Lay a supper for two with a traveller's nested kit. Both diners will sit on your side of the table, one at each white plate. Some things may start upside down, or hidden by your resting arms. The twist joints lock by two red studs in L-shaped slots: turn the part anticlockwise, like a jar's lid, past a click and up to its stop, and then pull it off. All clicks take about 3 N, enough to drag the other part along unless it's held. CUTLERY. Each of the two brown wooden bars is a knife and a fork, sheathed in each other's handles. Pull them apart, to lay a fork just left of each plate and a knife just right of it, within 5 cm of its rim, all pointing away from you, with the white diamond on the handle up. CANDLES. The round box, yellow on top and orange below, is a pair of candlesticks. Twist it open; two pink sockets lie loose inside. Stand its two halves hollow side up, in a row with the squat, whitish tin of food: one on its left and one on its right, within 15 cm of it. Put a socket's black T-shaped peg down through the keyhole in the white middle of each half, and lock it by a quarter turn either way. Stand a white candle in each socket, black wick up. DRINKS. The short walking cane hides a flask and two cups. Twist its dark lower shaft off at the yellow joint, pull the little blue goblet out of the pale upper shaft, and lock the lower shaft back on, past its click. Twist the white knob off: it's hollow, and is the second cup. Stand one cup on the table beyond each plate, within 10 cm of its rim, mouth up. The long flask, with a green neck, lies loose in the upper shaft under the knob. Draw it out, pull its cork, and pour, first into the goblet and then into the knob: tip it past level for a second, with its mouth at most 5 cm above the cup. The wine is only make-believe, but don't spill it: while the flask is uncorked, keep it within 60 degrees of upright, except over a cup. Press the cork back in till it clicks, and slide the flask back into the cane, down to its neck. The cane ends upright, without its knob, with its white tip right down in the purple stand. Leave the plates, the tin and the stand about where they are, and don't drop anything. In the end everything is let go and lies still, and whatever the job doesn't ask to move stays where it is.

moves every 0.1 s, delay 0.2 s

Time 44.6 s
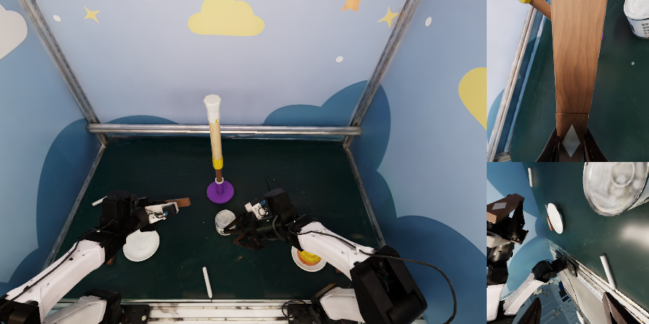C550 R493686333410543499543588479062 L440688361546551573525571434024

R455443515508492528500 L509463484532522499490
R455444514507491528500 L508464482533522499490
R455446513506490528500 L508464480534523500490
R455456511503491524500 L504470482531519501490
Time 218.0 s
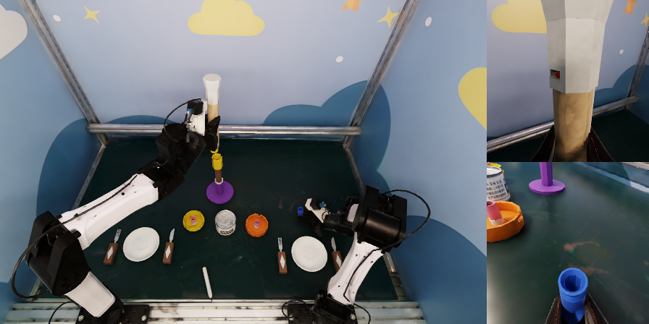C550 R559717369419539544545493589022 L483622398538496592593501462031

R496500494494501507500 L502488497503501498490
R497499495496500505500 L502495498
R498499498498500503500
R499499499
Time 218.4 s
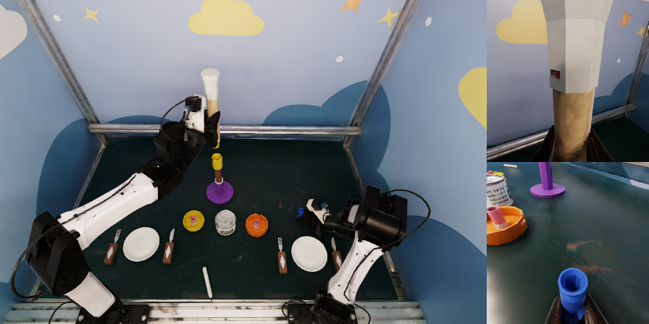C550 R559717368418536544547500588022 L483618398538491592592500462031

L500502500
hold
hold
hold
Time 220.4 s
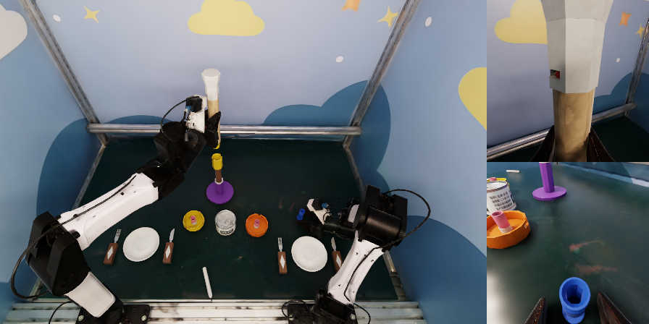C550 R558716367417535543547504588050 L484618398538492592592500462031

R500462504503500498500 L500516499
R493464507503499499500 L500511499
R489459512504499499500 L500511499
R484455519507499498500 L500513499
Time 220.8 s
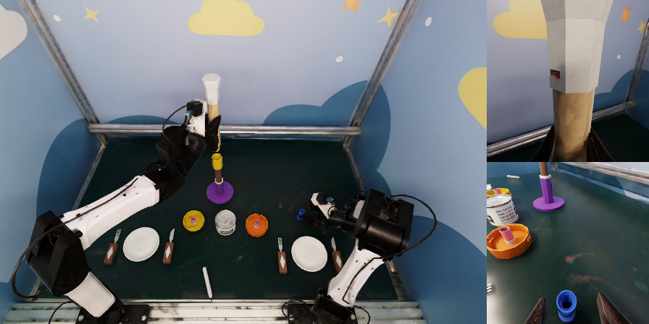C550 R560707368418535544547499588050 L483622398538492592592500462031

R480456522508499499500 L500513500
R478458525508499499500 L500513500
R485469521507500500500 L500511500
R482469521507501501500 L500512500
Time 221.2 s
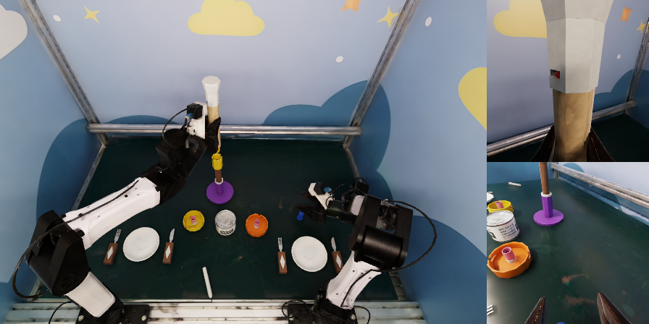C550 R555694373417534544545494589050 L483623398538491592592500462031

R477468521507501502500 L500513500
R469464521508500502500 L501514500
R463466519507499504500 L501514500
R463470518506499505500 L501513501
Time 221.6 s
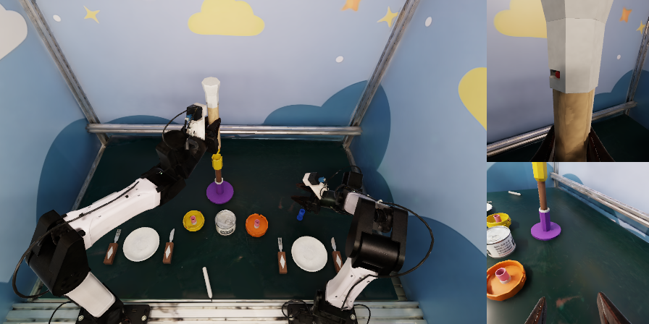C550 R547687378415530544544491590050 L483624397538491592592500462031

R462472517505500505500 L501512501
R472477515505501504500 L501512501
R470479514504501505500 L501513501
R467481513503500506500 L501513501
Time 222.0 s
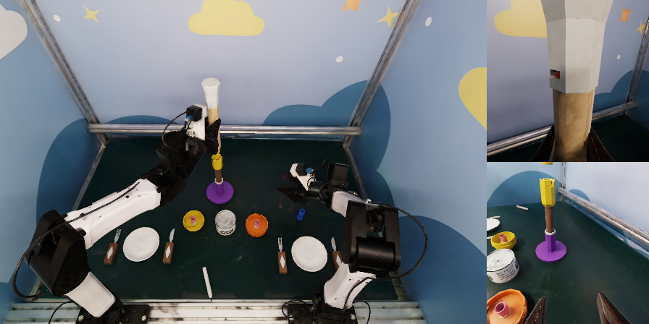C550 R535680382411523540539493592050 L483624397538490592592500462031

R460482512502499507500 L501512501
R469488510501500505500 L501507501
R471489512501500506500
R468487514501499506500 L500497499
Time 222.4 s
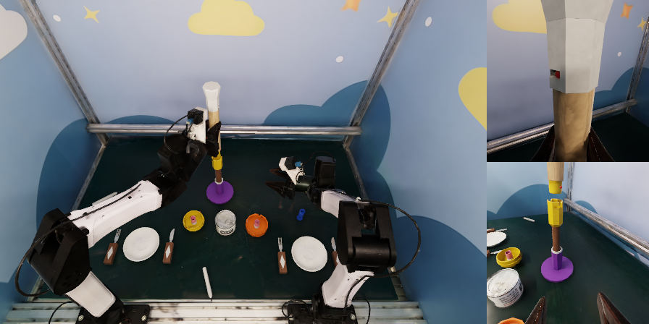C550 R525676383408518536535495593050 L483628398538491592592500462031

R461485516501498507500 L500497499
R454481517503497508500
R457477519505499508500
R463477519506500507500
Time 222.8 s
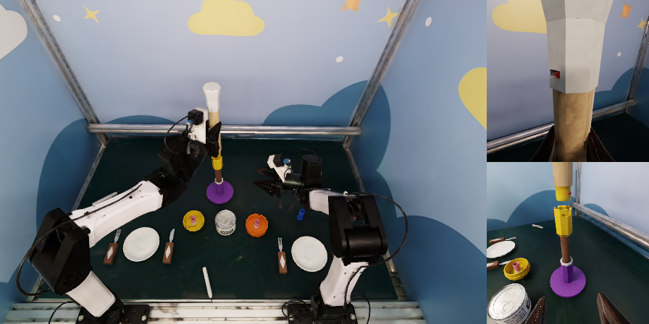C550 R512676385405514528529504596050 L484628398538491592592500461031

R471479518506502506500
R476480517506503506500
R480483515506503505500
R482485514506503504500
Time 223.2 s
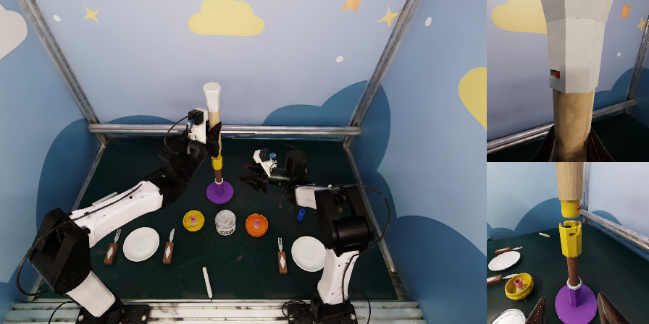C550 R503675387403510524525506597050 L484628398538491592592500461031

R484485513507503504500
R486485512507504503500
R488485512507504503500
R488485511507504503500
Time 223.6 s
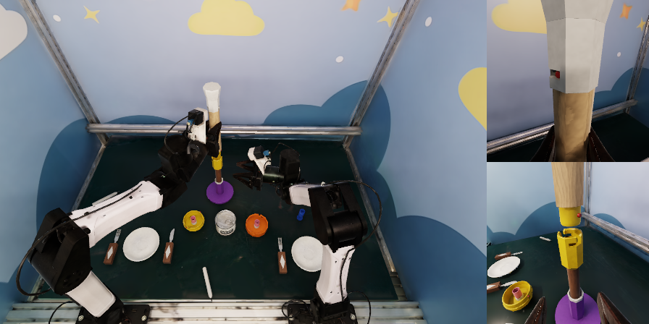C550 R497674389403507523523507597050 L484628398538491592592500461031

R488486512507504503500
R488487511507504503500
R491487510507504503500
R494486509507504503500
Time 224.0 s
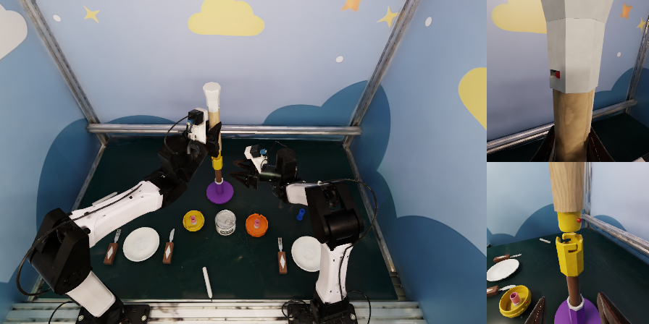C550 R495674390403507522523508597050 L484628398538491592592500461031

R496486508507504502500
R496485508507504502500
R496486508507504502500
R496486508507504502500
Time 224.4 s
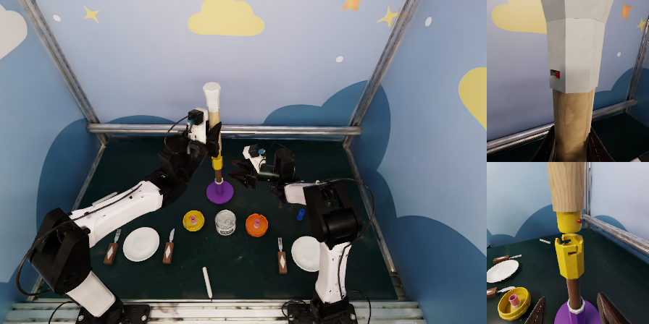C550 R494674390403507522523508597050 L484628398538491592592500461031

R497488506506503502500
R498491504505502502500
R500495503503501501500
R500497501
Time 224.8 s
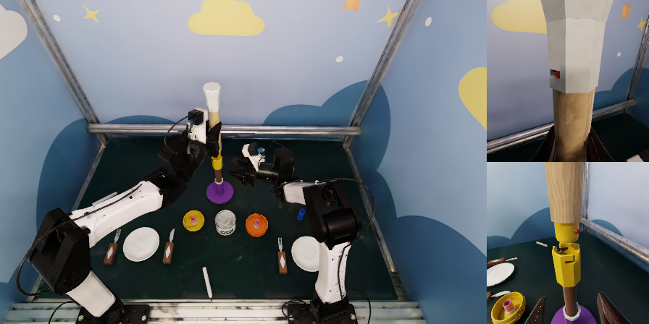C550 R493671392403504525525503597050 L484628398538491592592500461031

hold
hold
R500502499
hold
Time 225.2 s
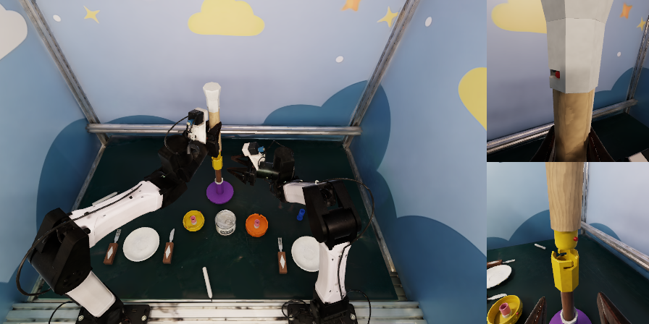C550 R493670392403503526526502597050 L484628398538491592592500461031

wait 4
R490502502 L499500498
R482502504 L499501498
R477501505 L498502497
R484500504 L498502497
R489500504 L498502497
R491501505 L498500496
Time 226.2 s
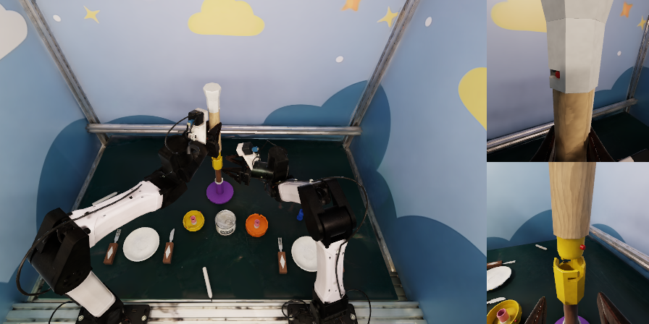C550 R487671393403503523523501597050 L484629398539492592592500461031

R490502504499501500500 L498499496
R489503503 L498498496
R490502502 L498495495
R491500503 L498494495503499499490
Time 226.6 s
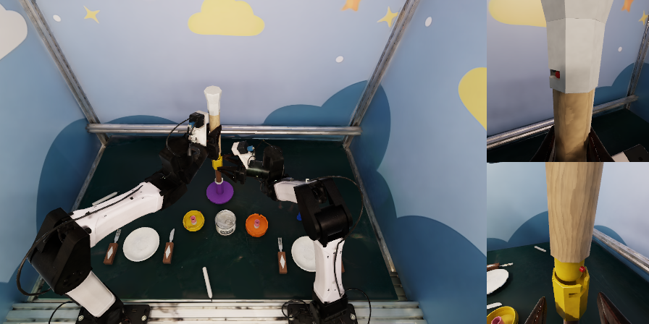C550 R484671393403503524524501597050 L484631397539494592592500461031

R491499503 L498493495503499499490
R493500503 L498492496503500498490
R496501502 L497491496503500498490
R499501502 L497491496503500498490
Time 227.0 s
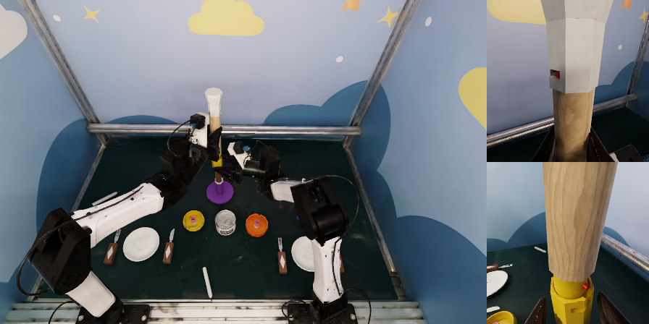C550 R481671394403503524524500597050 L484632397539494592592500461031

L497491497503500498490
L497491497503500498490
L498493498
L499496499
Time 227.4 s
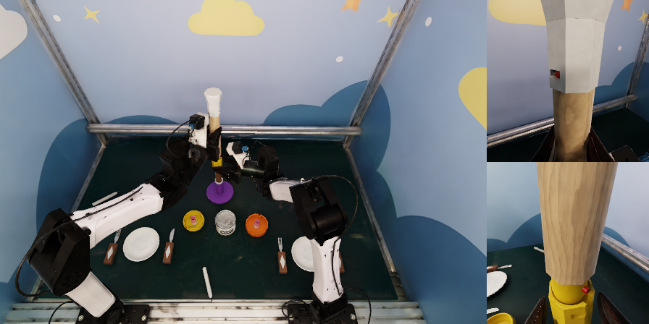C550 R481671394403503524524500597050 L484631396539493592592500461031

hold
hold
L500502501
L500502501
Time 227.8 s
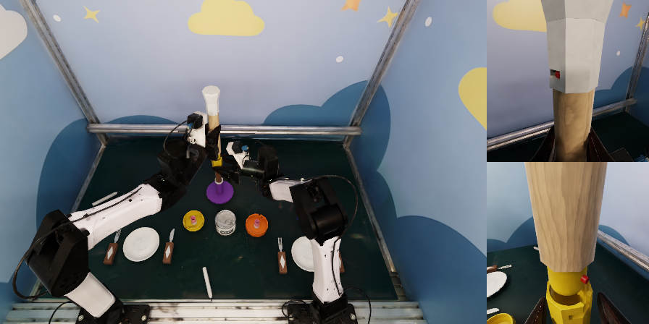C550 R481671394403503525525501597050 L483629396538490592592500461031

L500503501
L500502501
L500502501
L500502501
L500502501
L500502501
R500499500501500500460 L500502501
R500499500501499500460 L500502500
R500499500501499500467 L500502500
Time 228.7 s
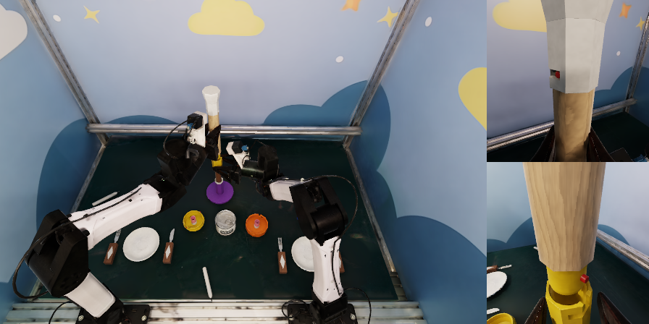C550 R481671394403503525525502597034 L483629396538490592592500461031

R500500499500499500467 L500502500
R500500499501499500467 L500502500
L500502500
hold
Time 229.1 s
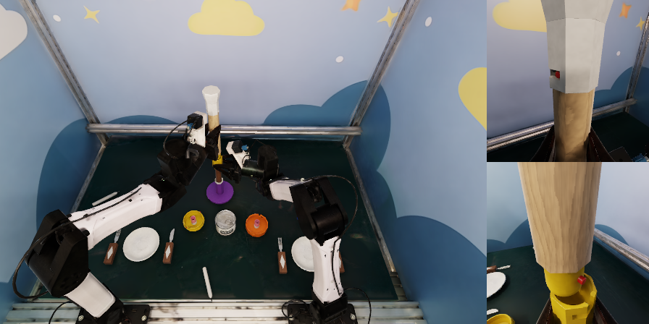C550 R481671395403503525525501597034 L483630396538491592592500461031

hold
hold
hold
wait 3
L500501502
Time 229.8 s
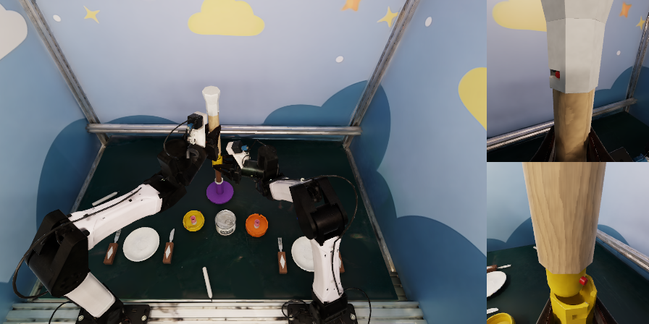C550 R481671395403503525525501597034 L483630396538491592592500461031

L499501504500499501490
L499501504
L500501503
L500501503
L500501503
L500501503
L500501503
L500501503
L500501503
L500501503
L500501503
L501501502
L501500502
